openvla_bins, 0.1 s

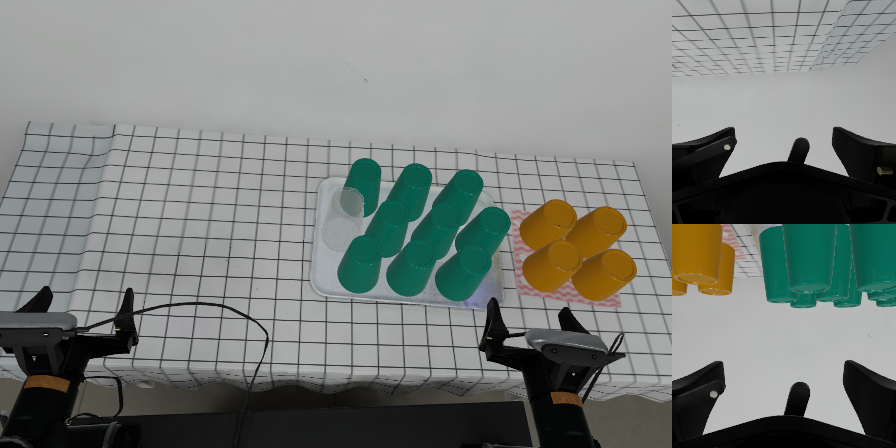R 277 127 655, 7 -70 71, -99 -13 -3, 99. L -339 100 623, -7 -69 72, -99 -4 -14, 99. Camera 838, 8 -45 -89

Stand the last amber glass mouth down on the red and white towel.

127 129 127 129 128 127 254 128 128 128 127 128 128 255
